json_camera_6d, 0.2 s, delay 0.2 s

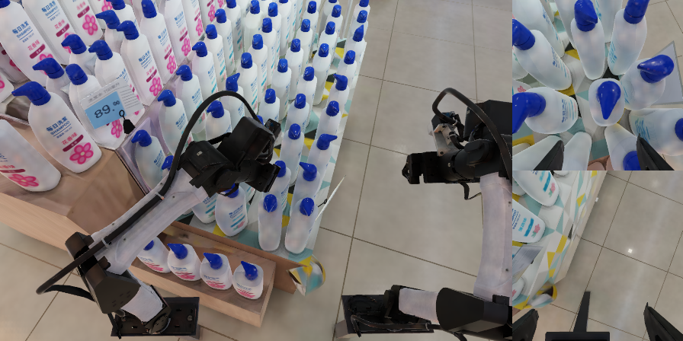R 393 1 695, 2 9 100, 100 -4 -2, 92. L 17 -5 733, 38 -1 92, 81 48 -33, 62. Camera 895, -2 -54 -84
{"right": {"position": [0.393, 0.001, 0.695], "rotation": [-0.036, -0.995, 0.092, 0.999, -0.038, -0.016], "gripper": 0.092}, "left": {"position": [0.017, -0.005, 0.733], "rotation": [0.443, -0.877, -0.188, 0.812, 0.481, -0.331], "gripper": 0.062}}

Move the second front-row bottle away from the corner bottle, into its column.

{"right": {"position": [0.393, 0.001, 0.695], "rotation": [-0.036, -0.995, 0.091, 0.999, -0.038, -0.016], "gripper": 0.092}, "left": {"position": [0.026, 0.029, 0.717], "rotation": [0.407, -0.896, -0.176, 0.848, 0.442, -0.291], "gripper": 0.062}}
